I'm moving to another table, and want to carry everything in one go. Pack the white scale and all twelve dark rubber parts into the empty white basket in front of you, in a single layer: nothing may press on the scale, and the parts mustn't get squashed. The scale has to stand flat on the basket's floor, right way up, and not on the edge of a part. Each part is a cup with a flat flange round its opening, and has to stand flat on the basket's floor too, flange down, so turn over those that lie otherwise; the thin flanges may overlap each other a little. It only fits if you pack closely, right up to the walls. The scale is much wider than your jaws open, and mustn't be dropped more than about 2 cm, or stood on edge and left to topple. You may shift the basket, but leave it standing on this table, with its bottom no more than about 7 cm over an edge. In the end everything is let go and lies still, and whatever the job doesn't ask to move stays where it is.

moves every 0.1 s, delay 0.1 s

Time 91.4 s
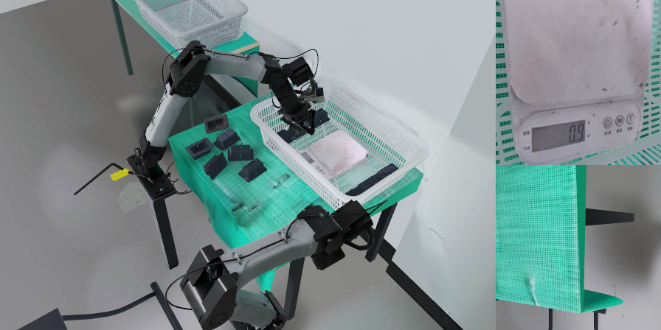C548 R543740398503586551549543424047 L547751509548585479549454426059

L499452504528489505495
L498456504525490504500
L499461506522490502500
L498476508515492502500
L498488508510493501500
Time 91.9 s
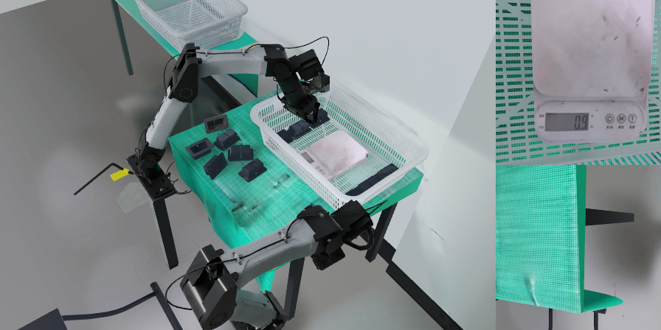C548 R543740398503586551549543424047 L547736507542590506556479420052

L498497507506495502500
L498500504504496502500
L498500502503497502500
L499500501503498502500
L500500500502498501500
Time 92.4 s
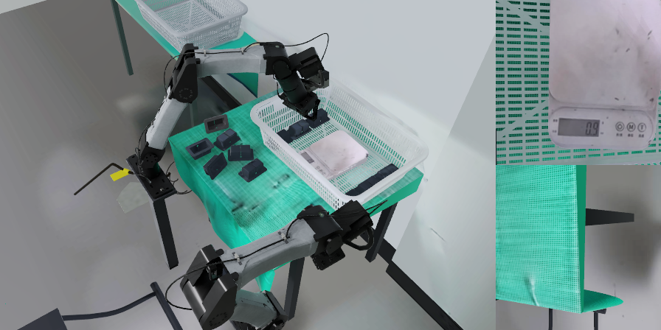C548 R543740398503586551549543424047 L547734509542590512559484421052

hold
L500503500
L500503500
L500502500
hold
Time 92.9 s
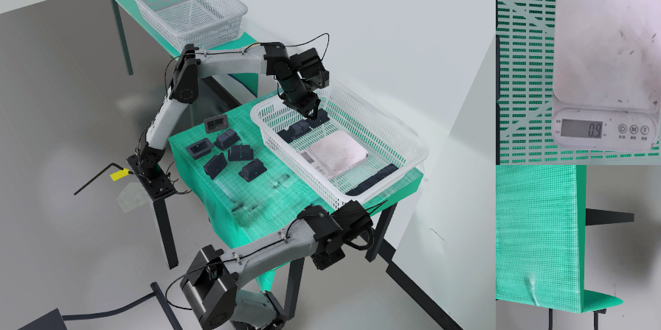C548 R543740398503586551549543424047 L547734509541590515561485422052

hold
hold
R506498509500499499495 L490500499501501500519
R511497518500499497495 L479499499501501501519
R517495528499500496491 L465498499501501501510
R522491533499502494491 L458488500502501499500
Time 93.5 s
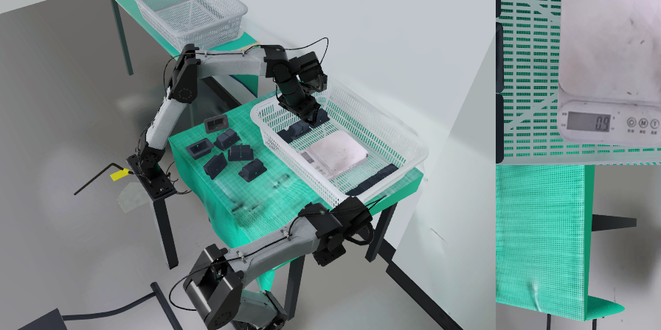C548 R544740402503586551552542426041 L543738508537592514561487422071

R526487535499504493491 L456481501503501497500
R528486534498505492491 L456482502504501496500
R529487535498506492491 L455488503504502498500
R530487536498505492491 L454492503503502499500
R524489525499505493491 L465493504503501499500
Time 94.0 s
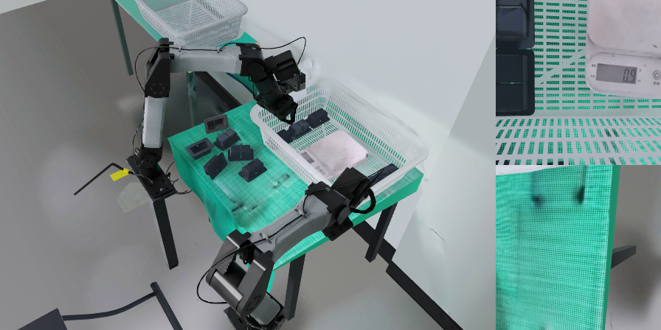C548 R551737418509585551557538427024 L527734506537591516561489421071

R524489526499505493491 L465494505503501499500
R526488530499504492491 L461496506503501499500
R530487538499504491493 L454497506503501500500
R524490527499504493494 L465495506503501499500
R524492527499504492495 L464498505503501499500
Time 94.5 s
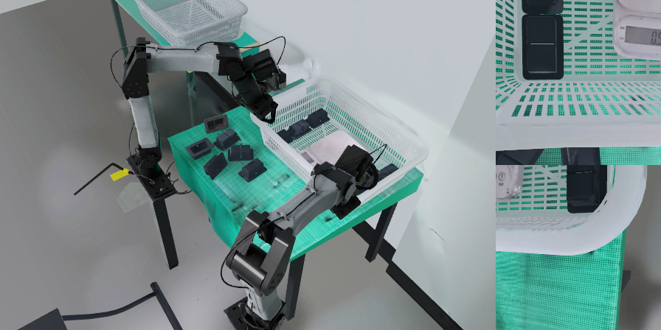C548 R558735431515585550560532427008 L513733506537591517560490421071

R527493531500504491495 L459505504
R530494538500503490500 L452508504503501502500
R524497527499504493500 L464504504
R523500527499504493500 L463506503
R526501531499503491500 L460511504
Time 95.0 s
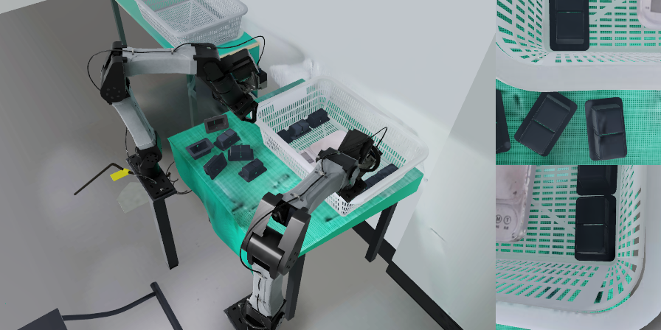C548 R566736442523584550562527427000 L499733507538591519560492420071

R529505538499503490500 L453514503502501502500
R523505527499503492500 L464510502
R522508525499503492500 L465513501
R525509528500503491500 L463517501502502502500
R527513535499502490500 L456520500502502502500
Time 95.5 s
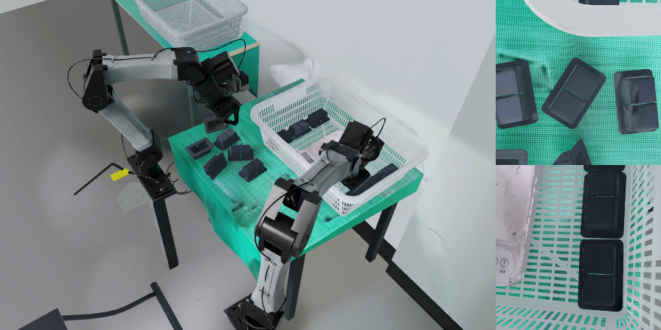C548 R572739455530581550564522426000 L485736508536591521560494420071

R521513525498502493500 L466515499
R521513525498502492500 L466516500
R524511529499502491500 L464519499501502502500
R527514535499501489500 L457522498501503502500
R521514525498501492500 L469517497500503501500
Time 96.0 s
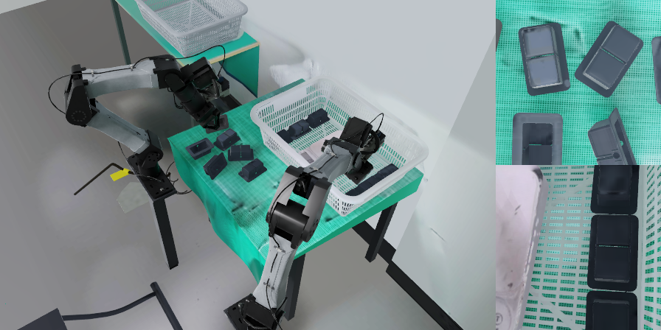C548 R579746467536579550565517426000 L471741508535590524561497421071

R521515524497501492500 L472520497500504501500
R524513529499501490500 L471525497500504502500
R527515535499501489500 L465532496500504503500
R520515524498501492500 L475524496500505502500
R520517524498501492500 L487526496499505501500
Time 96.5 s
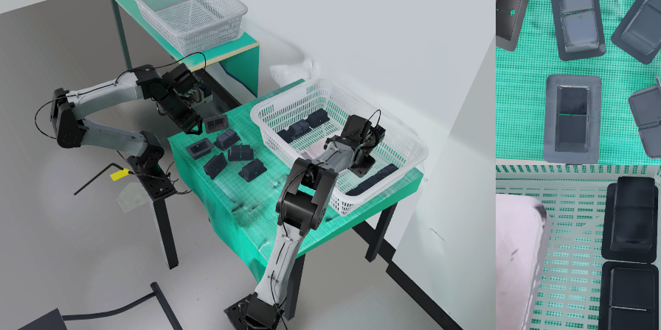C548 R586754478542576549567511427000 L458747509534590527562500422071

R523515528499502490500 L495530496499505501500
R526517535499501489500 L497536497499504501500
R523524529497501491500 L499525498499504500500
R521525523497501493500 L499516497499503500500
R517516514498502494500 L500508497
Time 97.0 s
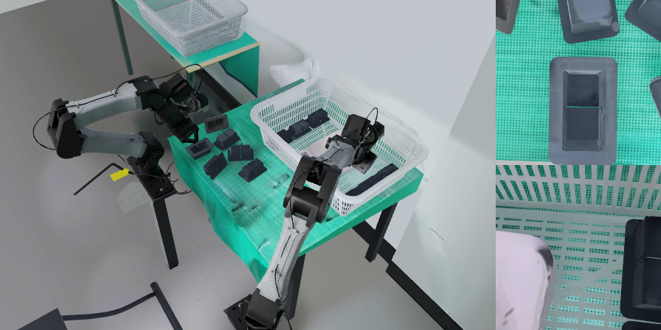C548 R592763489548573549568504427000 L455756509533591527560501420071

R516513511499502495500 L500508497
R515511510500502496500 L500508497
R514513510500502497500 L500508497
R511512505499502497500 L500506497
R511512504499502497500 L500503498
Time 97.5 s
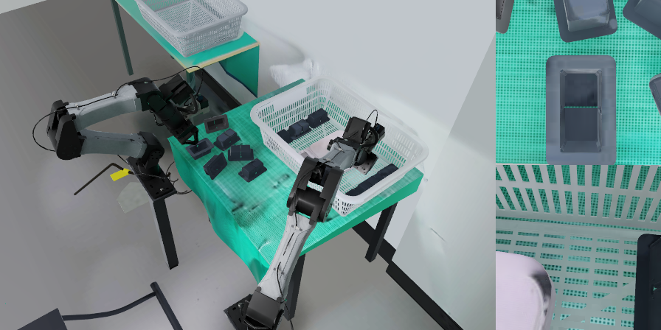C548 R595769494549572549568503427000 L455757509534591526559501419071

R512509504500502497500
R512510505500502497500
R512511504499502498500
R512511504499502498500
R512511503499502498500
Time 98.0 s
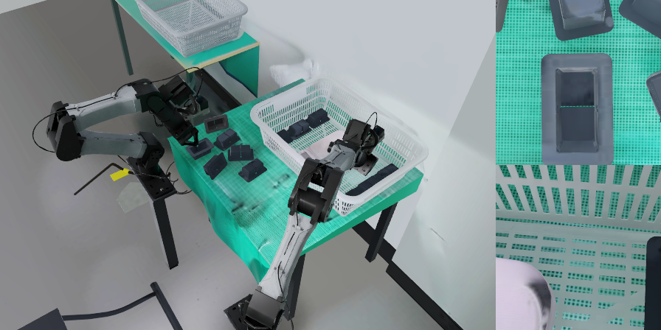C548 R596771495550571549568503427000 L455758508535590525558500419071

R511510501499502498500
R510508500499502498500
R510505500499502498500
R510503500499502498500
R510503499499502498500
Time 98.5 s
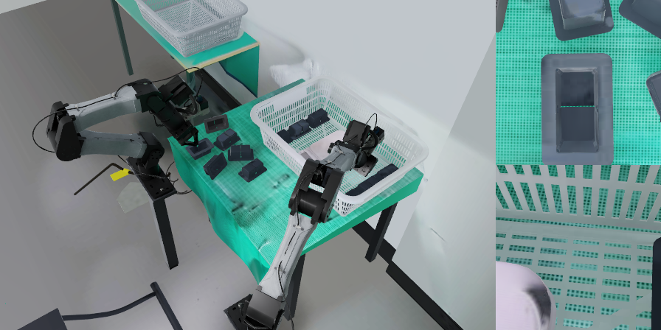C548 R596773496550571549568503427000 L455758508535590525558500419071

R507505498
R505504498
R504502498
R503500498
R502499499
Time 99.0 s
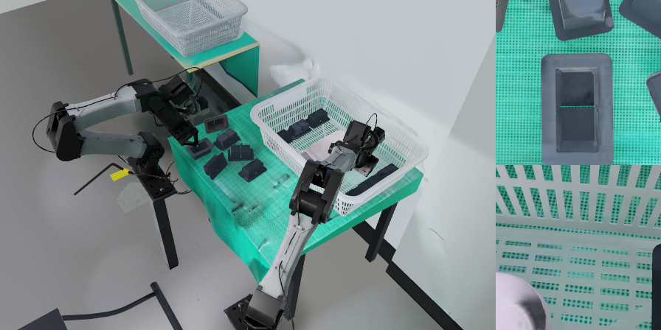C548 R598774497551571548568501427000 L455758508535590525558500419071

R501499499
hold
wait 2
R498500502 L507508506
R497500504 L514516511
R495500506 L515525512
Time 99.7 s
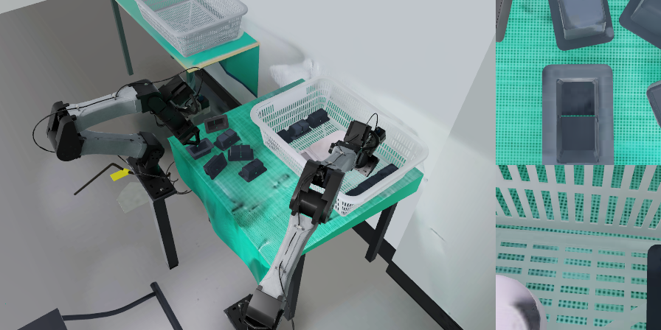C548 R598774496552571548567500426000 L457758510537589527559500419071

R494500507 L513530510498500504500
R493502507 L511530508498501503500
R491502508 L509530506498501503500
R489502510 L505525503498501503500
R487501511 L503520501498501502500
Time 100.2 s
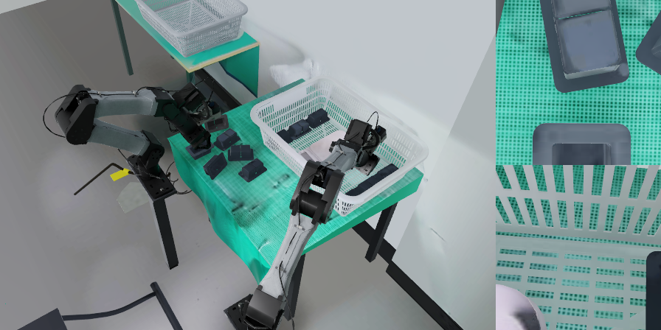C548 R599774497552571547567500426000 L464769516536589527559501419071

R487501511 L503515501
R488501511 L503513501
R490501509 L501509499498501502495
R492501507 L499506497498501502495
R492502505 L500502498499501501491
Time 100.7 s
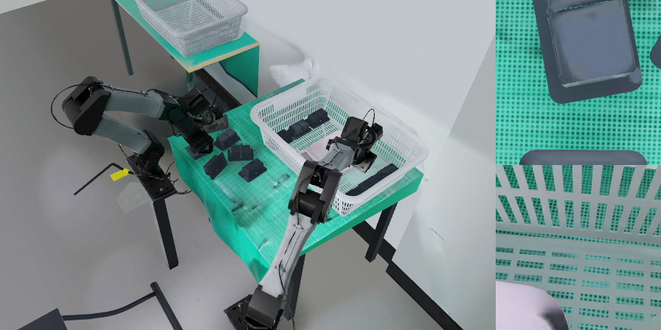C548 R597774499552571547567499426000 L465775516534590526559501420068

R492502505 L500501498499501501491
R492502505 L500501498499501501491
R492502505 L500501498499501501491
R492502505 L501501498499501500491
R492502505 L501501499499501500492
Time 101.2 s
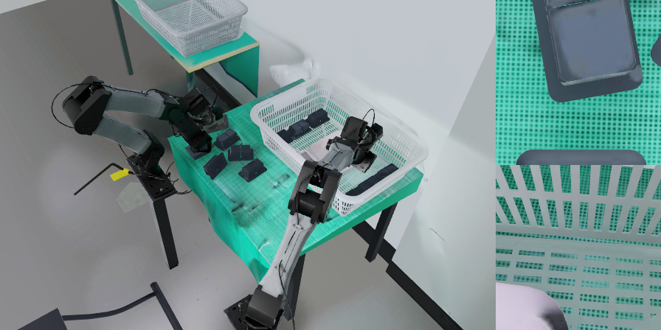C548 R597774499553571546566499425000 L465775516533591526559501420054

R493502505 L500501499499501500495
R493502505 L501500499499501500495
R497500500 L504493501502501496506
R501497495 L506486503504500493500
R501485496503498500500 L507475503505500492500
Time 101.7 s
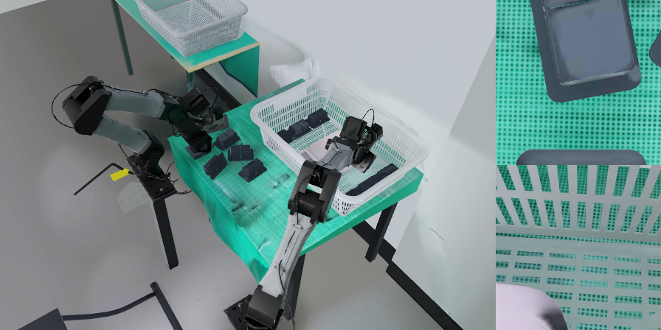C548 R597774499554571546566499424000 L465775516535590526559500419053

R501473497504498499500 L506467504506500492500
R498457497507497500500 L509457500501500491500
R496442497509497500500 L517445498498500489500
R488432492513495506500 L527448492491500486500
R481428486516494511500 L532455486486499483500
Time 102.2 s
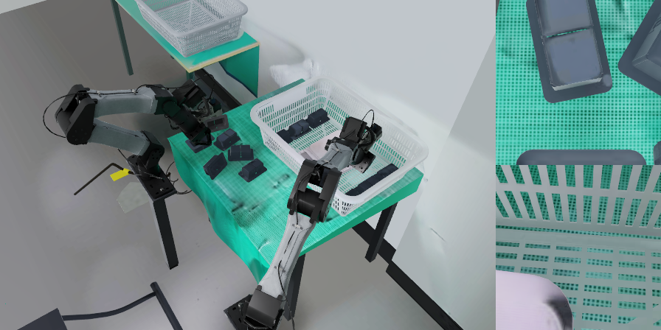C548 R595771499551571549567503426000 L467764515542588525557496418053

R476431481518494516540 L534462481481499483500
R476436477518494519540 L534466477477499484500
R475443475517494520540 L535465475476500483500
R476447472516494521525 L535464473476500483500
R476448472516494521515 L535463474476500482500
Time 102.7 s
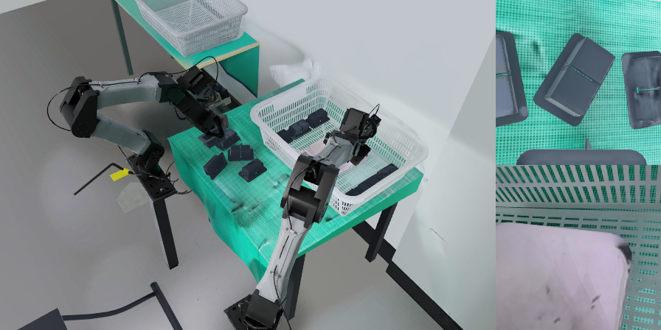C548 R582753494529570565570530436054 L478753508556583504555467423054

R475448473516494520500 L536461475477500482500
R483457478512496515500 L527469481482499486500
R482458478512496515500 L526470480482500487500
R479459474512495517500 L529470479481500487500
R485465476510496513500 L524474483484500489500
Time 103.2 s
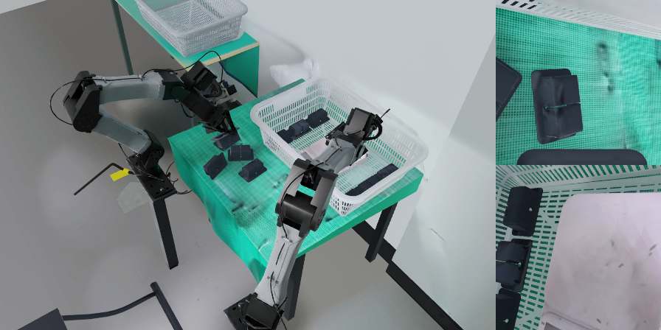C548 R571742488508565576564555446063 L490745501570570485546441434054

R482461475512496514500 L524474480482500489500
R477462472513495516500 L528473478480500487500
R482469475511496513500 L521480481483500491500
R480469474512496514500 L518488478479500494500
R475471471513495516500 L522491476477501493500
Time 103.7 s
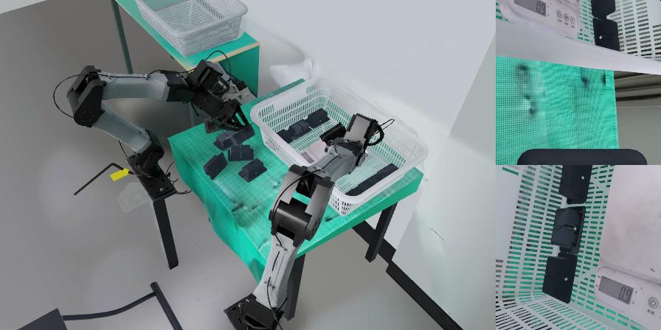C548 R562734482491555583554573458063 L501736495581553473533423446054

R468475465513494519500 L527492471474501492500
R465476463514493521500 L526496469472502494500
R476480471510495516500 L515500477477501499500
R475485470508495516500 L515502479477500500500
R473488469510495517500 L521498478477500496500
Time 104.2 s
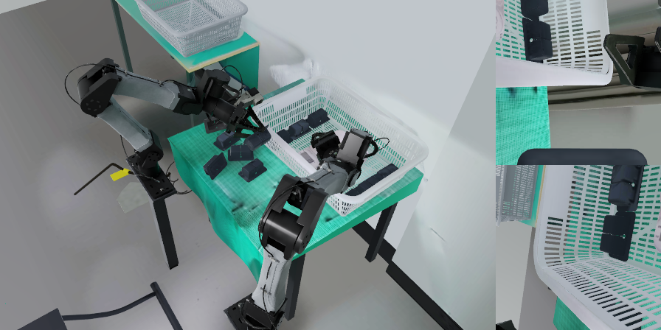C548 R550730474473538589539588474063 L512732486587531461517408465054

R478490471508497514500 L517500482481500498500
R475491469507496516500 L517506483479500501500
R474492469508496516500 L520500483480500498500
R477493471507496515500 L518501485482499499500
R478495472505496515500 L513505490484498503500
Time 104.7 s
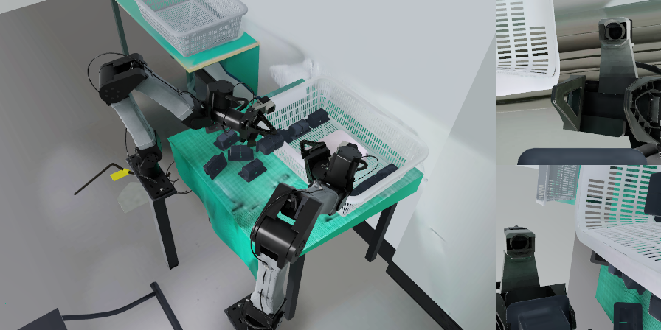C548 R540730467462520590524596488063 L521730478587510452503401484054

R481495474504497514500 L511503494487497502500
R482495475503497513500 L511500496489497500500
R484495478503498511500 L509501496491497501500
R487494482502498508500 L507501498493498501500
R489495484501499507500 L505499499495498501500
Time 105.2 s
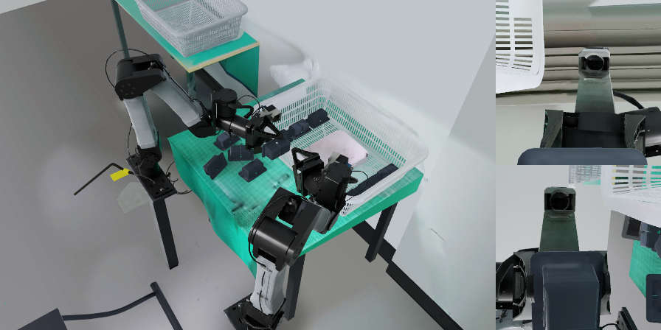C548 R532730461456508589509599496063 L525731474587503451502400496054

R491494485503499505500 L504498501496497501500
R492494485503500504500 L503497501497497500500
R493497486502500505500 L503497501498498500500
R493498487501500505500 L503497501
R494499488501500504500 L502498500
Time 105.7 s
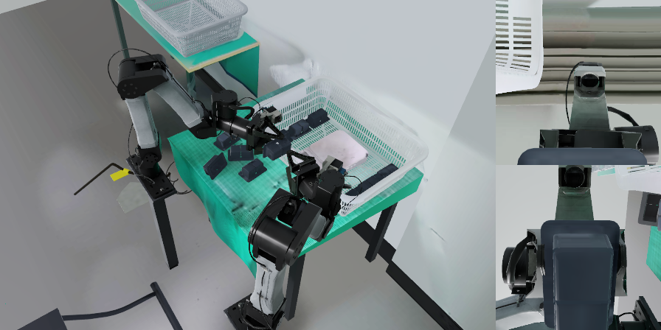C548 R529729458453502588503600500063 L525731474587503451502400499054

R497501489500500503500 L502498500
R499501491 L502498501
R501502492 L502498501
R501502492 L501498501
R502502492 L501498500
